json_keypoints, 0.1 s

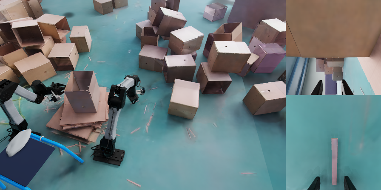R 447 -355 22, -2 1 -100, -75 -66 1, 36. L 358 131 172, 44 -90 0, 0 0 -100, 28. Camera -362 -605 1079, 64 13 -76, 20 -98 1
{"right": {"points": [449.4, -356.3, 141.5, 468.1, -336.5, 21.4, 426.5, -373.3, 21.7]}, "left": {"points": [305.3, 238.4, 172.3, 358.2, 130.8, 147.9, 358.1, 130.6, 196.1]}}

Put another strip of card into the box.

{"right": {"points": [449.9, -358.0, 132.1, 469.1, -338.1, 12.1, 427.6, -375.1, 12.2]}, "left": {"points": [305.2, 238.4, 172.1, 357.9, 130.7, 147.6, 357.8, 130.5, 196.0]}}
